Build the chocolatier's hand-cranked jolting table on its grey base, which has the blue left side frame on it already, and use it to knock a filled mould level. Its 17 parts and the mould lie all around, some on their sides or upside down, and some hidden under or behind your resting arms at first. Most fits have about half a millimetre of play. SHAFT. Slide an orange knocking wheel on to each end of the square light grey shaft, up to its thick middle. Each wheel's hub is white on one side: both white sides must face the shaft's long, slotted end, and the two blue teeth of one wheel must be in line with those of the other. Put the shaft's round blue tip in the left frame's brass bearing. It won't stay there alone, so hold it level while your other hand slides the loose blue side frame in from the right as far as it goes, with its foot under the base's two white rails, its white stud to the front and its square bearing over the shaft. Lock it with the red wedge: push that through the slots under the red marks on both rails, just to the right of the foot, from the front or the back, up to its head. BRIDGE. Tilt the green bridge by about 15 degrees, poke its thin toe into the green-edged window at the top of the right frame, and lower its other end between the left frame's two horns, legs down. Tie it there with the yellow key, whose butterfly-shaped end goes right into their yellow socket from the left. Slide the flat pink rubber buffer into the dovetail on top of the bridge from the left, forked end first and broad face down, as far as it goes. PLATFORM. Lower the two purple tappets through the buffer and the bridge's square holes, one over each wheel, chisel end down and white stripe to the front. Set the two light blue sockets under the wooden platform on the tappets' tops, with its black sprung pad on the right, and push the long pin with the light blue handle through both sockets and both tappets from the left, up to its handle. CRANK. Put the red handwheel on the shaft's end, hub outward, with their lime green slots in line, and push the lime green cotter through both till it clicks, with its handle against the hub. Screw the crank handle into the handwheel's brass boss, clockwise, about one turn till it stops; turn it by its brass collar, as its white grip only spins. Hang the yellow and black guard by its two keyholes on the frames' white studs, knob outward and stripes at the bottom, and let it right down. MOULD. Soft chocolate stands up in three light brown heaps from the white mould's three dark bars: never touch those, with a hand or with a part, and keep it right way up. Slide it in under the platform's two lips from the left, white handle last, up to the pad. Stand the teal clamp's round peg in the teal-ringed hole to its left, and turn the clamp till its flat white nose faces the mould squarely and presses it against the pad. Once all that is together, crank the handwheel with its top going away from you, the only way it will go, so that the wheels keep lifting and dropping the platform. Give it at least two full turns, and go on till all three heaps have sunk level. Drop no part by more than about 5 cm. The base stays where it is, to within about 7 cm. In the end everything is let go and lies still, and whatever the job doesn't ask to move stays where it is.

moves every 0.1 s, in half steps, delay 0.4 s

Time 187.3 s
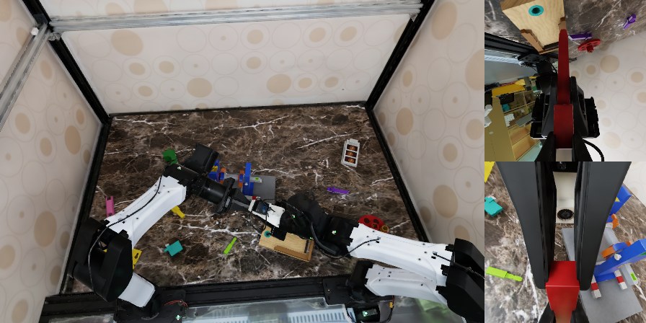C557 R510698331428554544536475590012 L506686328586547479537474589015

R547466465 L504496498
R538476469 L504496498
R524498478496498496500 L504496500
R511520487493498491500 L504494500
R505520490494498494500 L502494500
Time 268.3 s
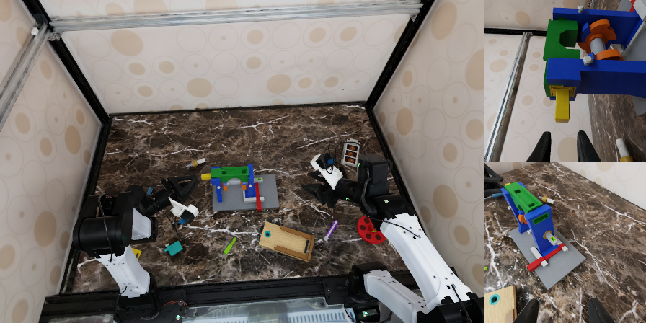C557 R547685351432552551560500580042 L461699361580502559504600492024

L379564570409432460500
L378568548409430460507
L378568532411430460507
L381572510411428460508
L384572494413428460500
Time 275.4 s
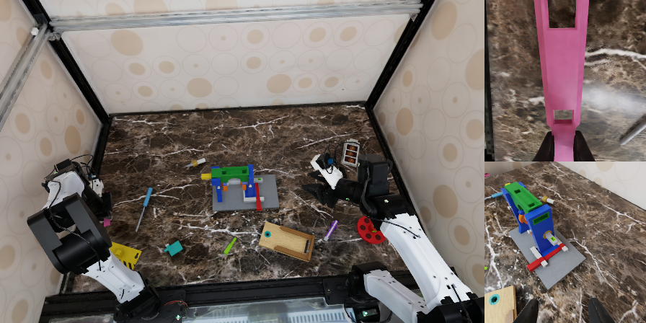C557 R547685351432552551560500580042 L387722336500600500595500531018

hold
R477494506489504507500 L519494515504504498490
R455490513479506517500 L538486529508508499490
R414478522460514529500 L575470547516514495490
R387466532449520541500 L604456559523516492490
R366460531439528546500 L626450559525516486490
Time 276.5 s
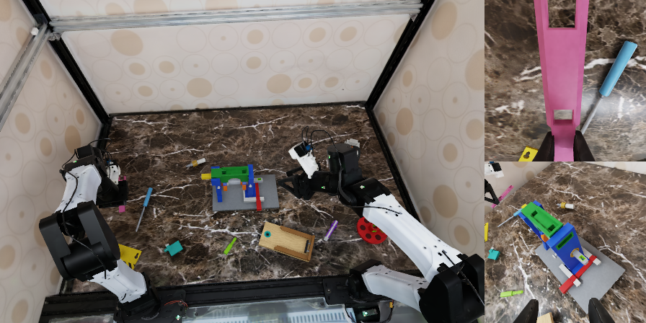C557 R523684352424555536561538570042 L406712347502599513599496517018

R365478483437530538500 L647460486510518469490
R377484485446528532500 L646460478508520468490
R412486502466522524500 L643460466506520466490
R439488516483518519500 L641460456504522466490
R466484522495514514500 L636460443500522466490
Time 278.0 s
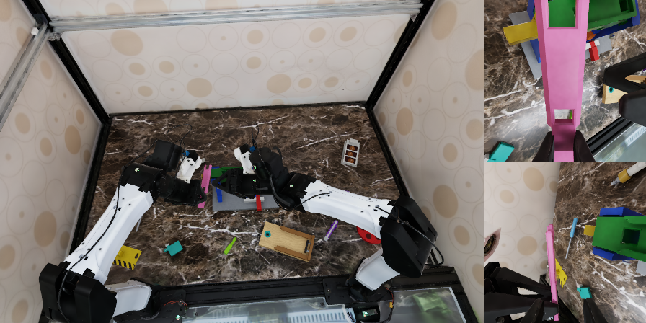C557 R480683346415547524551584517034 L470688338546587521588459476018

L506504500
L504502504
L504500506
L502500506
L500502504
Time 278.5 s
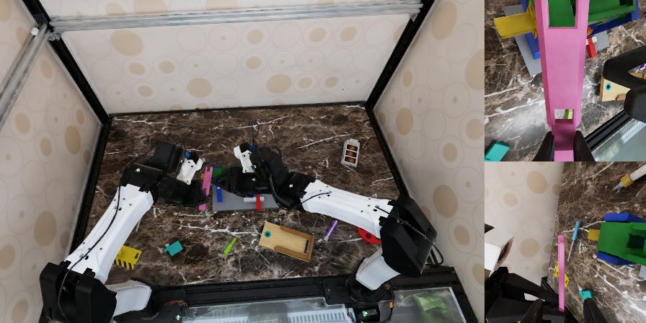C557 R480683347415546525551584517034 L471689336548586518587457476018

hold
hold
hold
hold
R488508501500498502500
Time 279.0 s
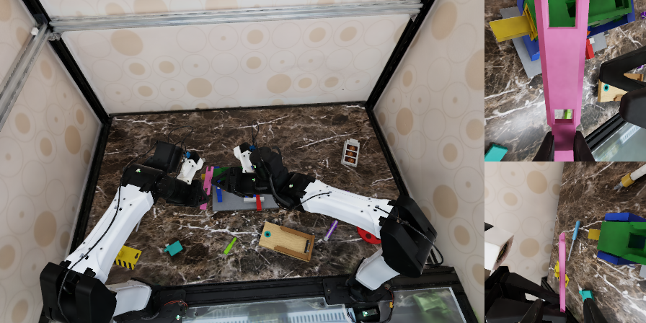C557 R480683347415546525551584517034 L472689337549585519586456475018

R478512502
R478512504
R477506506
R477494510
R475490512504500506500
R481492509
R483496509
R483496509
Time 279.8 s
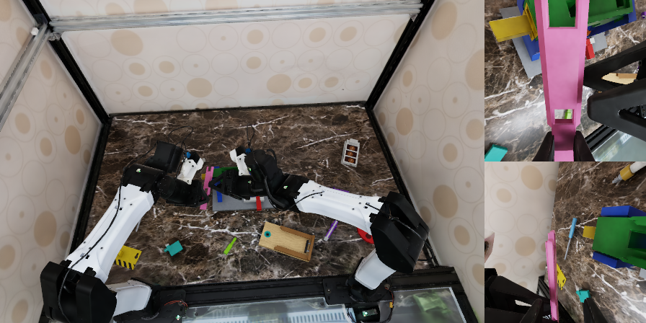C557 R477687347415548523552584517034 L472689337549585519586456476018

R483494509
R485494507
R487494507
R489492507
R493492508
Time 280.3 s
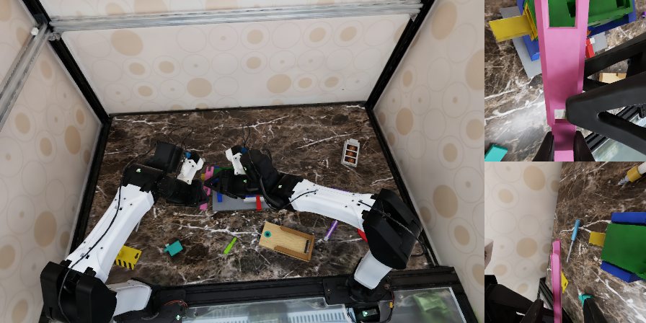C557 R474688348415547523551584518034 L472689337549585519586456476018

R496492506
R496492506
R496492506
R496492506
R496492506502500502466
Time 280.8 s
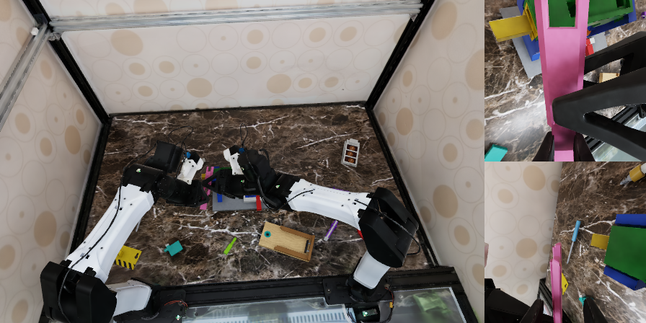C557 R473688348414546523550584518034 L472689337549585519586456476018

R498496504502500500466
R500498502500500500487
R500498502500500500495
R500498502500500500495
R500498502500500500495
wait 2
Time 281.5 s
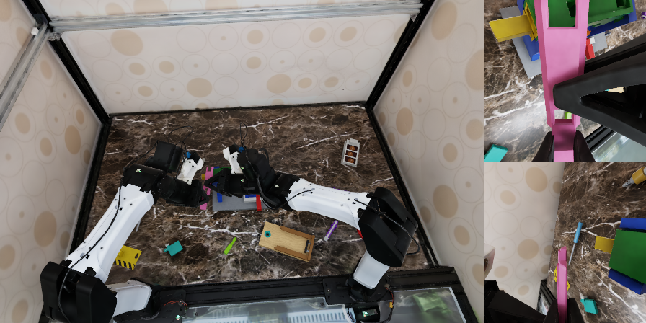C557 R472687348414546523550585518005 L472689337549585519587456476018

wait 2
L500500500500500500514
L500500500500500500513
L500500500500500500512
R502506498
R504508496
R504508496
R504508496 L496492498
R504508496 L492486497
R504508496 L481464491
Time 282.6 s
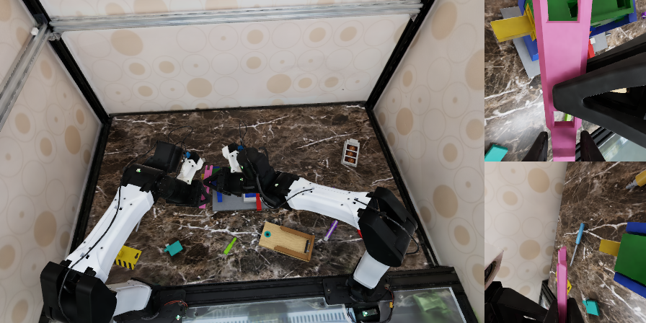C557 R472686349414545524549585519005 L472689337549585519587456476030

R504508496 L469440488
R502506498 L474442492
L487458489
L497478484
L499482488
L501480492
L500478496504502496500
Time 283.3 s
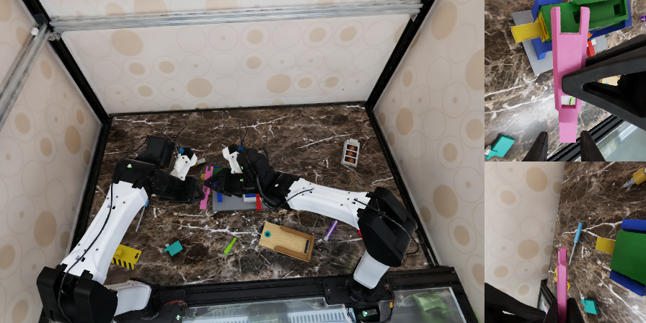C557 R472687348414546523550585518005 L468684337547586519587457477030

L500478498506502496500
L500482500506500496500
L500492500
hold
hold
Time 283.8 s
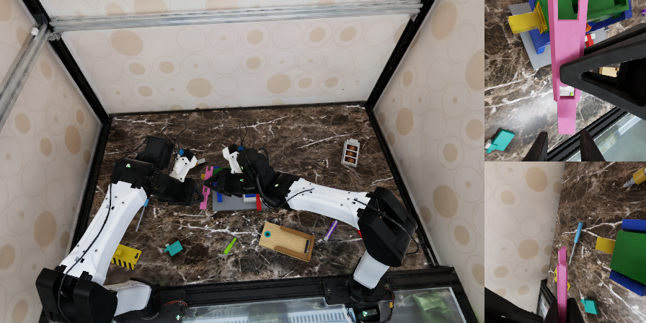C557 R472687348414546523550585518005 L468683335548586518587457476030

hold
hold
hold
hold
hold
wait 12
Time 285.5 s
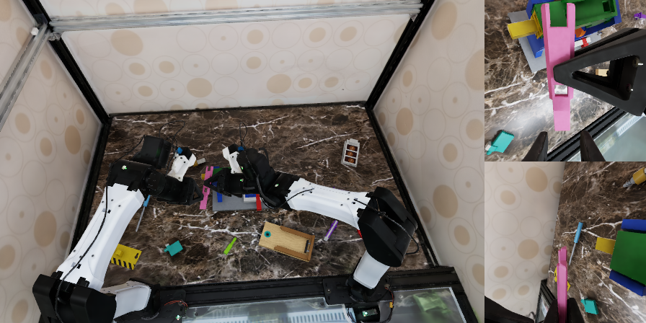C557 R472687348414546523550585518006 L468682335549585519586456475030

R502500500 L501502488508498505500
R502500498500502498495 L502504476517496509500
R502500498 L499504458537490511500
L498494450557484510500
L489490459570472501511
L483486479577464489511
L480488501576456475511
L481482513573454463506
R500496498 L488476529563456456500
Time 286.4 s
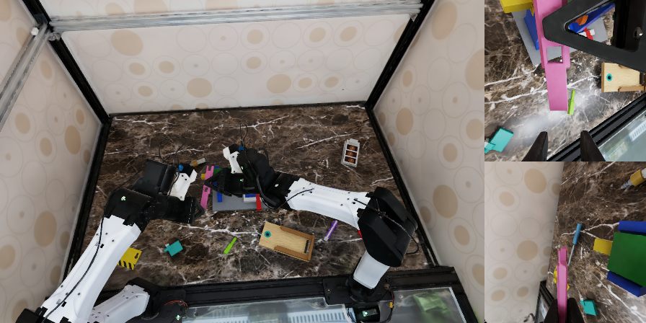C557 R472687349415546524551584518006 L468686323545582536589465469035

R500496498 L495472542553460454500
R500496500 L502468550539468465500
R500496500 L506466553528478474500
L507458541521486483500
L506462526517492487500
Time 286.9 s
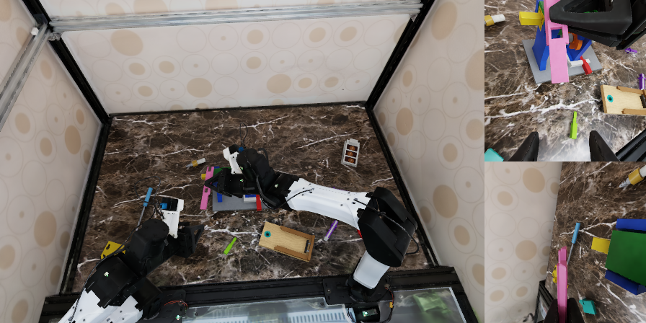C557 R472688349415547524551584517006 L467691318547553570587461471045

L501468516513494491500
L497474512510494495500
L497478510508494497500
L497480510508494497500
L497482508508496497500
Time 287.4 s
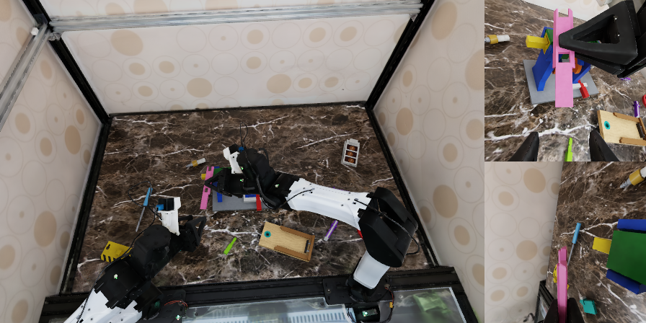C557 R472687349415547524551584517006 L468690324546543578585455474045

L500486506506498498500
L500492502
L500496500
hold
hold
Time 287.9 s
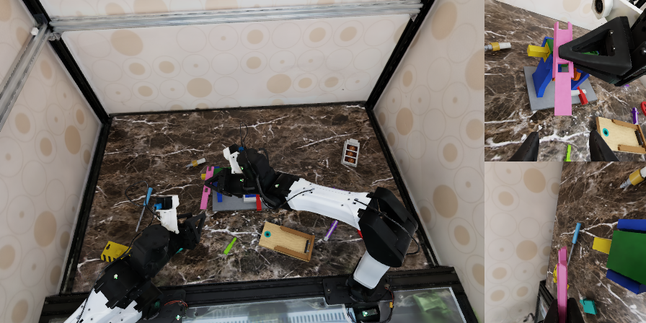C557 R472687349415547524551584517006 L468688325545539580585454475045

hold
L505508508
L511514519
L513518519
L513522521
L513514519
L513510517
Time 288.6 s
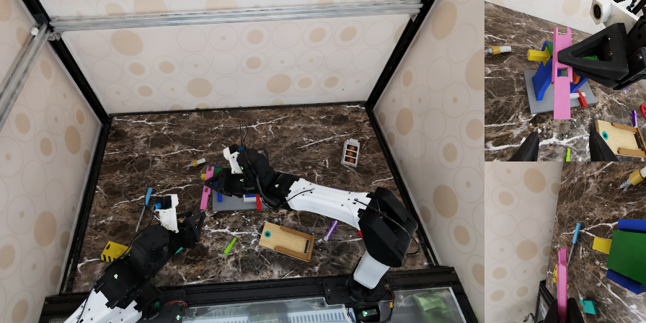C557 R472687349415547524551584517006 L468687326545538581585454475045

L511510513
L511512511
L511512513
L511514511
L509514509
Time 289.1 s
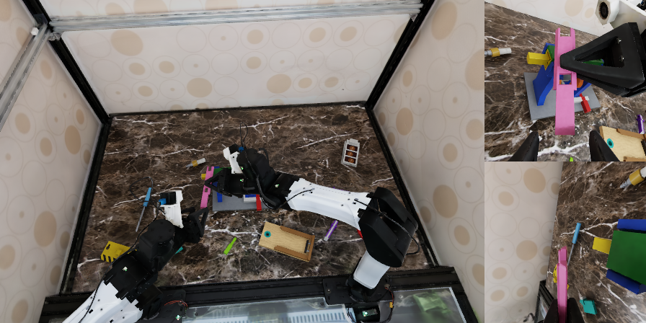C557 R472687349415547524551584517006 L469689330543538582586455476045

L508512507
L506510504
L504510502
L504512498
L502512498
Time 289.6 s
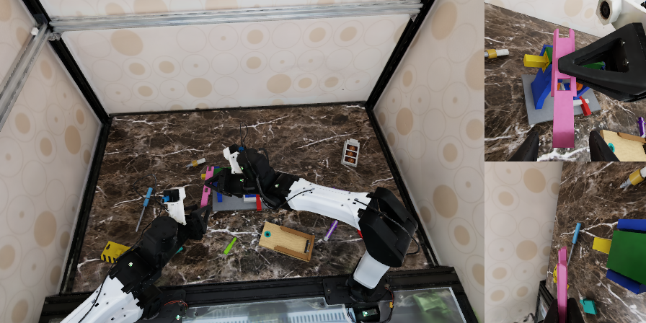C557 R472687349415547524551584517006 L471690332543538582586455476045

L502514498494502502500
L502514498494504502500
L502512498496502502460
L500508498496502502460
L502506498498502502474
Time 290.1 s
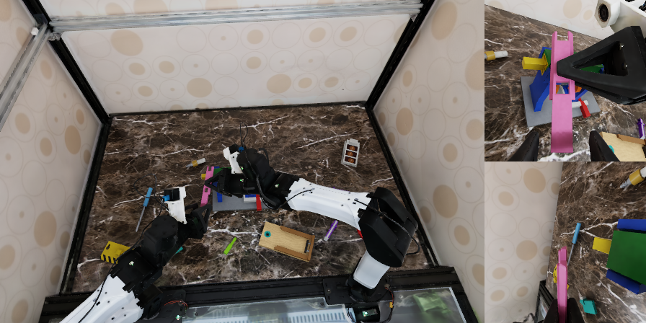C557 R472687349415547524551584517006 L471690332544538582586454475045

L502504498498502502483
L502504498498502500483
L502504498498502500483
L502504498
L502504496
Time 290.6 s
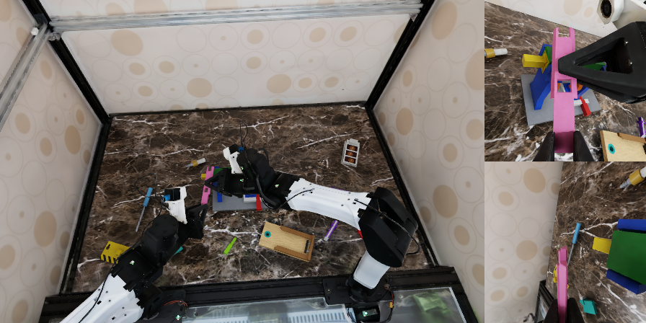C557 R472687349415547524551584517006 L471691333544538581586454475018

L500504498
L500504498
L500504498
L500504498
L500504498
L500504498
L500504498
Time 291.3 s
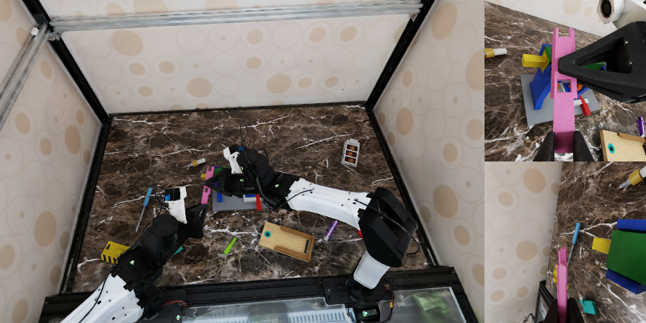C557 R472687349415547524551584517006 L471691333544539581585454475018

L500504498
L500504498
L500504498
L500504498
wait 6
R500498500500500500514
R500498500500500500513
R506494498500500500510
R514492495 L498492504
R523486494 L498492504
R527484488 L498492504
R527482488 L496492504
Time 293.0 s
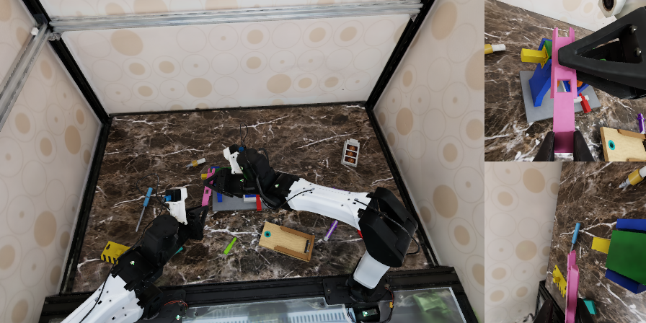C557 R472688349415547524551584517018 L471692332545540580585454475018

R525484490 L496494504
R523486490 L496494504
R521488487 L496496504
R521490487 L496494504
R521506489496498496500 L500486506
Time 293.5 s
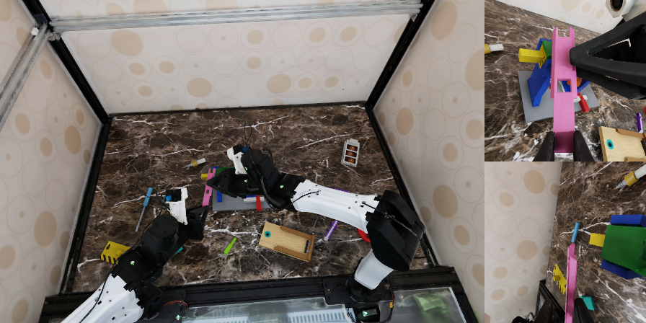C557 R476685348415547526551584517018 L472692332546539580585454474018

R517522493494498494500 L502482506506498496490
R515530493493498491500 L504482506506498496490
R512528495493498491500 L504482506506500496490
R510526495492498493500 L506482504506500496490
R510526495492498493500 L504484504504500496490
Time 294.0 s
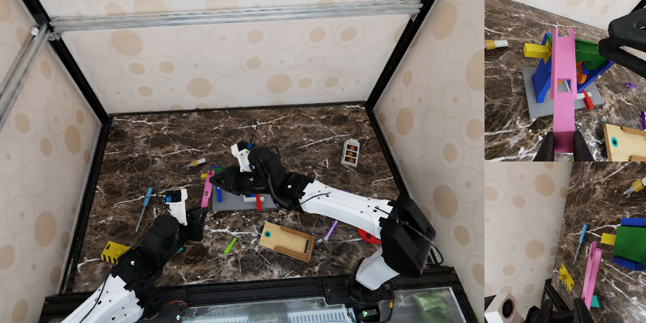C557 R478680347414543526548585520018 L471694332544542579586455476018

R510526495492498493500 L504486504
R508522495494498494500 L502492502
R506516494494498494500
R504512496
R502508498
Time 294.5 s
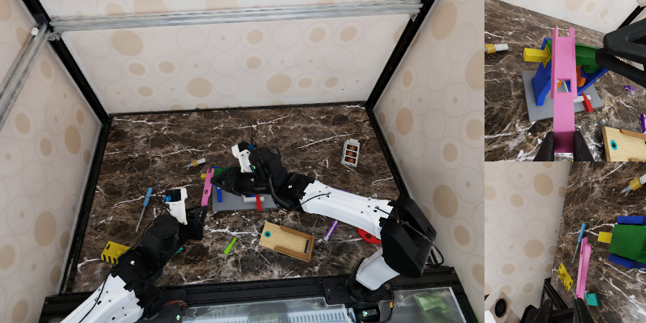C557 R479681346414544525549585519018 L471692332544540580586455475018

hold
hold
hold
hold
R515496509508500499500 L500498506499508516490
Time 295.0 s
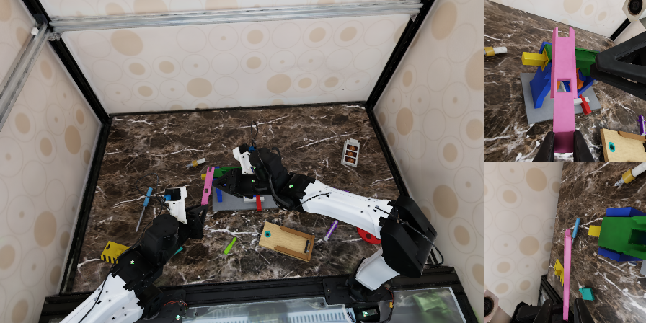C557 R480683346415547523551584517018 L471691332544540581586455475018

R533494518516498495500 L499492512498516530490
R578492532533494486500 L494486522492532554490
R611488540545490481500 L490488525489544571490
R636488536556486474500 L487496519483556577490
R639492526560482470500 L487508509479566575490
R638504510561476464500 L482514499475570566490
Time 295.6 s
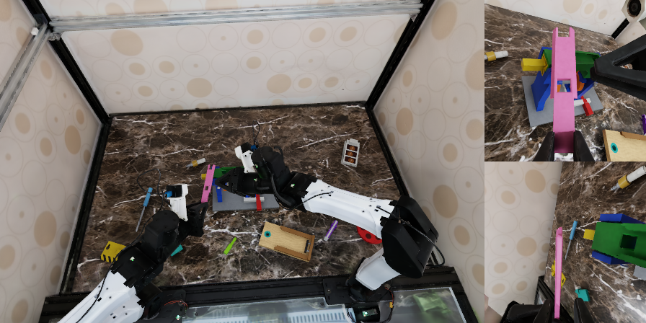C557 R484683349416548526553582522018 L471688335543543579589463472018

R636512500561474460500 L481514491476574556490
R637520486563472456500 L481508489477576544490
R636524473563470452500 L481504487475576536490
R631530461564468450500 L481506487476578526490
R623532455564466448500 L481506487477580518490
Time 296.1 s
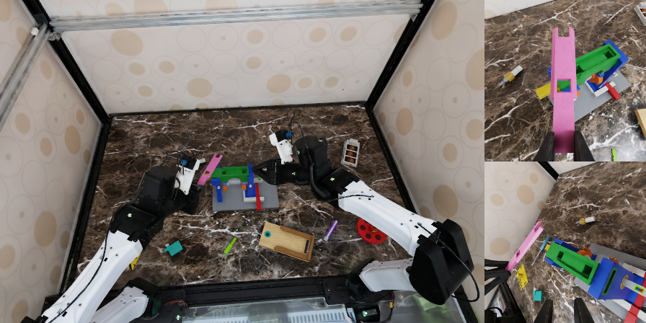C557 R515680358423549541563558550018 L467681346540567563586497449018

R589536454551468455500 L479516486477578508490
R559532458539472463500 L481520487478578502490
R522526469520476477500 L481524489480574493490
R505520480507484486500 L481522491485572485490
R497514488500490494500 L476520494490568475490
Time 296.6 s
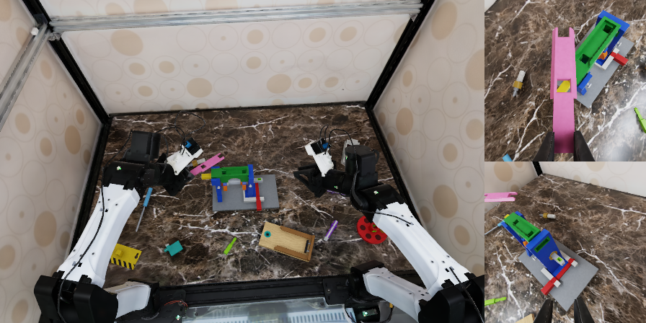C557 R544682355433550554568513572018 L460678354545579540559507420018

R495512490498494498500 L474516496494566468490
R495510492496496502500 L482522493497556464490
R495510492496496502500 L491528487497546462490
R494508494496496502500 L510526475494532470490
R496504496 L520520471494520476490
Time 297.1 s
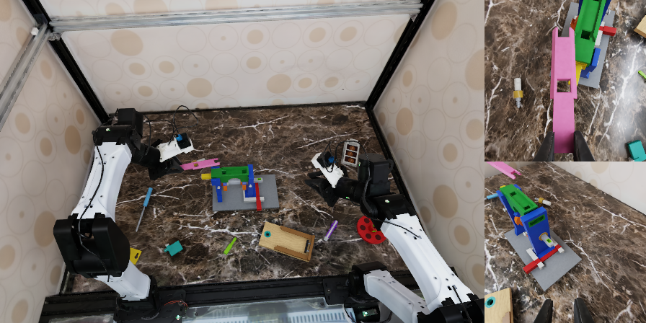C557 R547684352433552554562498579018 L451683362557580518526504403018

R498504498 L522506469493512479490
L520502469489506481490
L518500471487504483490
L516498473487502485490
L516498473485500485490
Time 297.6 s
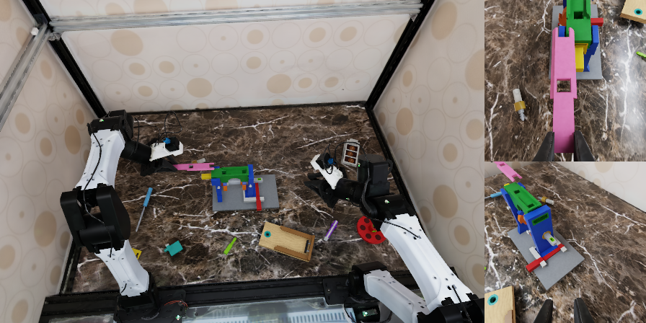C557 R547685351432552552560500580018 L448689364567574509507506400018

L516498473485500485490
L514500473485500487490
L510500479487500491490
L505500484490500493490
L501500492494500498490
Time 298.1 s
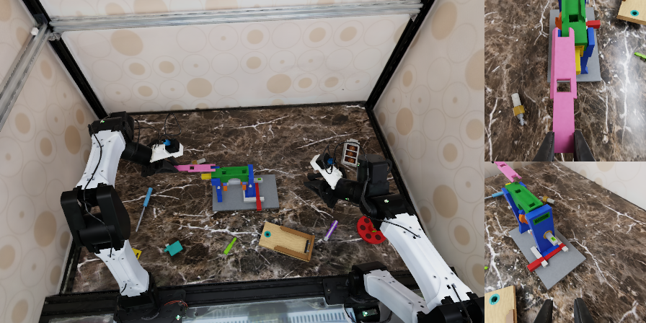C557 R547685351432552551560500580018 L449689364569572508506506400018

L498502496
L498504500
L498504502
L498504502
L498502502
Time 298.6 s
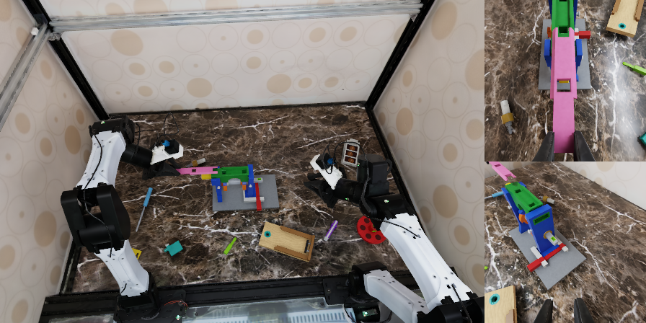C557 R547685351432552551560500580018 L451689361572569504506500400018

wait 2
L502508502
L504514502
L504514502
L506514504
L508514507
L508512507
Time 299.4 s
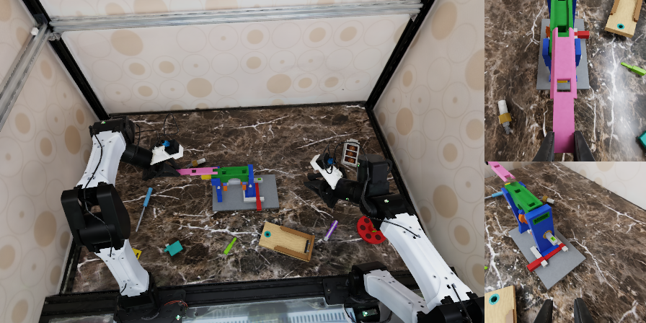C557 R547685351432552551560500580018 L451690360572569503506499400018

L507510509
L507508509
L510508507
L512506505
L512504505
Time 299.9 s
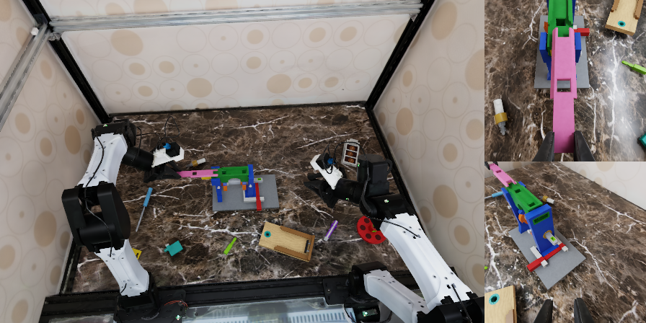C557 R547685351432552551560500580018 L451692360572569504506499400018

L512502505
L510502503
L508502503
L508500503
L508500503
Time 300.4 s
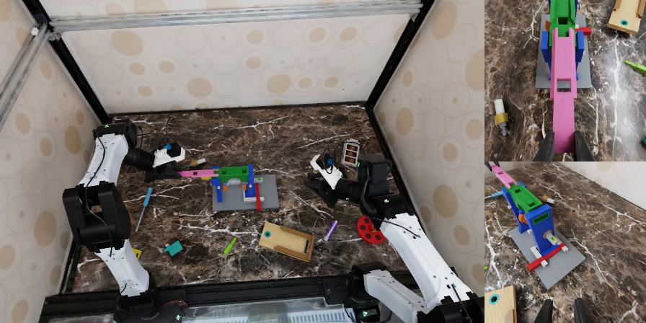C557 R547685351432552551560500580018 L451693361572569504506499400018

L506500502
hold
hold
hold
hold
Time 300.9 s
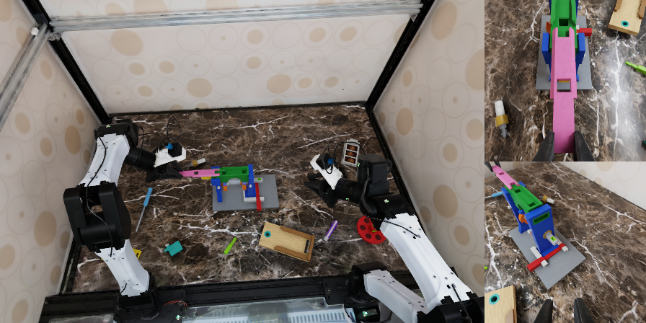C557 R547685351432552551560500580018 L452693361572569504506499400018

L502500498
L506500498
L508500499
L510500499
L512500499
L514500499
L512498501
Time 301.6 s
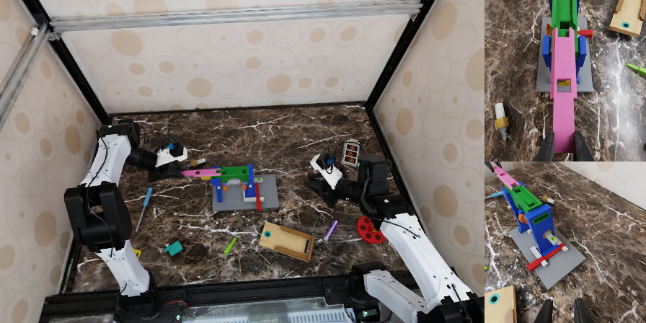C557 R547685351432552551560500580018 L454693361573569504506500400018

L512498501
L512498501
L512498501
L514500501
L514500501
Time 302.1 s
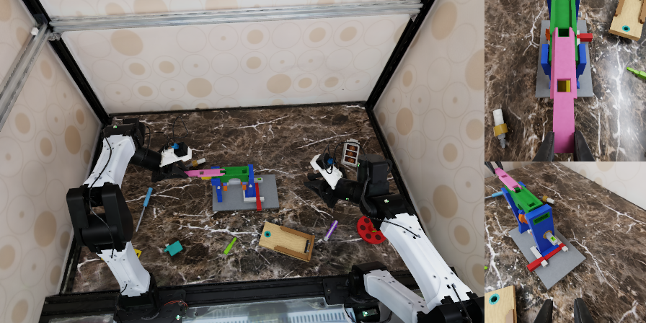C557 R547685351432552551560500580018 L456693361573569504506499400018

L512500501
L514500501
L516500501
L514500501
L514500501
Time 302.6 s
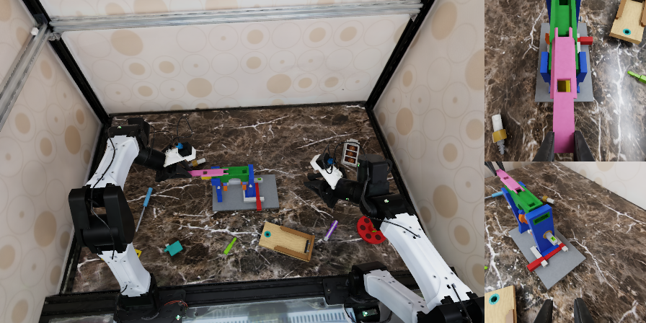C557 R547685351432552551560500580018 L460693362573569504506500400018

L514500501
L514500501
L516500501
L516500501
L514500501
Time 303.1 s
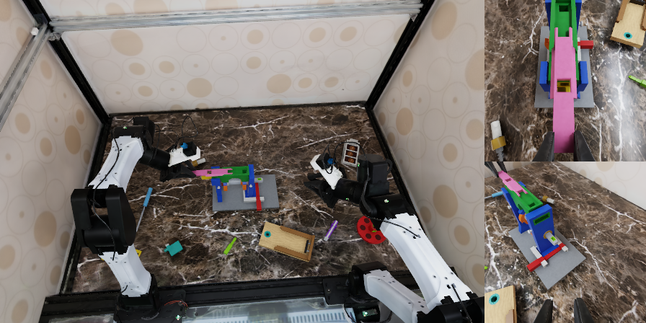C557 R547685351432552551560500580018 L463693362572569504506500400018

L514500501
L514500501
L514500501
L516500501
L516500501
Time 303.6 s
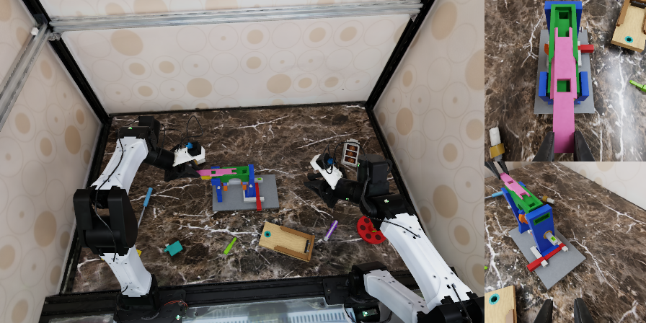C557 R547685351432552551560500580018 L466693362572569504506500400018

L514500501
L514500501
L514500501
L512500501
L516500501
